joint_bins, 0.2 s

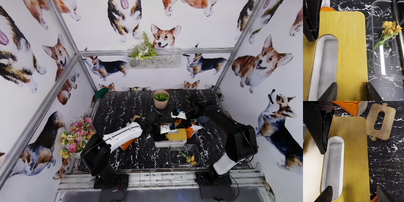R joints 15 95 75 -58 -41 -69, 297 -108 162, -2 68 -74, 100 1 -2, 59. L joints -46 93 66 -31 28 36, 219 -34 141, -1 -66 -75, -100 0 1, 41. Camera -122 60 896, 64 -1 -77, -3 -100 -1

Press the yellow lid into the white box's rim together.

130 129 126 133 129 131 165 128 128 128 128 128 128 76
